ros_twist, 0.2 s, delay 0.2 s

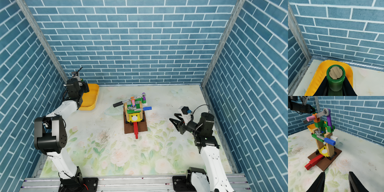R 285 -219 227, 68 68 -27, 70 -71 -2, 40. L 571 366 224, 94 17 -31, 19 -98 3, 23. Camera -126 -45 914, 64 -1 -77, -2 -100 0

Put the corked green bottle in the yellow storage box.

right_twist: {linear: {x: 0.000, y: 0.000, z: 0.000}, angular: {x: 0.00, y: 0.00, z: 0.00}}
right_gripper: {position: 0.041}
left_twist: {linear: {x: 0.016, y: 0.024, z: -0.102}, angular: {x: 0.00, y: 0.03, z: -0.01}}
left_gripper: {position: 0.000}
